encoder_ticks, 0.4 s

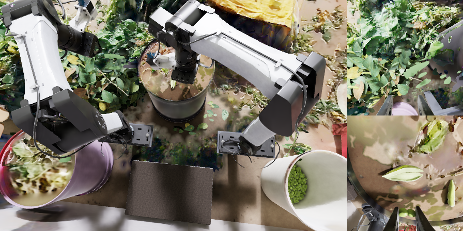R joints 53 97 89 -83 0 -27, 179 11 359, -1 -1 -100, 99 -17 -1, 24. L joints 30 74 71 -71 15 43, 249 319 389, 35 -10 -93, -27 -96 0, 36. Camera -83 -1 923, 23 7 -97, 9 -99 -5
2656,3155,3058,1106,2050,1742,24,2385,2895,2857,1238,2221,2533,36

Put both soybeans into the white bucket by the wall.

2657,3161,3071,1099,2054,1743,20,2385,2895,2857,1238,2221,2533,36
